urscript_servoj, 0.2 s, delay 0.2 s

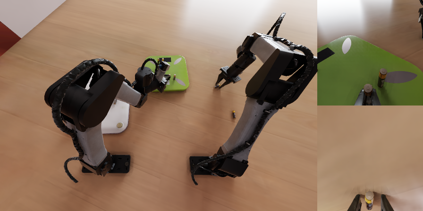R joints -19 143 120 -81 -11 39, 409 -335 14, -16 25 -95, -86 -52 1, 27. L joints -26 121 48 54 21 7, 427 -39 59, 64 -70 -31, -74 -68 1, 9. Camera 54 4 556, 38 1 -92, 2 -100 0
servoj([-0.3301, 2.4894, 2.0888, -1.4135, -0.1854, 0.6802]) # right
rq_move(180) # right
servoj([-0.4478, 2.1110, 0.8306, 0.9362, 0.3680, 0.1174]) # left
rq_move(230) # left

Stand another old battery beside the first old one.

servoj([-0.3301, 2.4894, 2.0888, -1.4124, -0.1869, 0.6803]) # right
rq_move(255) # right
servoj([-0.4478, 2.1111, 0.8317, 0.9365, 0.3680, 0.1172]) # left
rq_move(178) # left
